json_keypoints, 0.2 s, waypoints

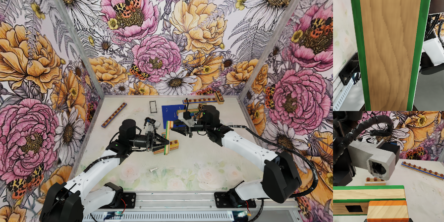R 280 11 265, 10 98 -18, 99 -8 14, 32. L 188 48 259, -5 -99 -11, -14 -10 98, 31. Camera -124 54 866, 64 -1 -77, -1 -100 1
{"right": {"points": [267.2, -106.6, 286.9, 254.0, 12.7, 261.1, 305.4, 8.6, 268.5]}, "left": {"points": [193.9, 166.8, 271.7, 183.9, 45.1, 283.6, 191.3, 50.2, 233.5]}}

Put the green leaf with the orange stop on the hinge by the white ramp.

{"right": {"points": [267.2, -106.6, 287.0, 243.3, 13.5, 259.6, 316.2, 7.8, 270.2]}, "left": {"points": [194.0, 166.6, 271.4, 186.3, 46.5, 267.4, 189.0, 48.7, 247.7]}}
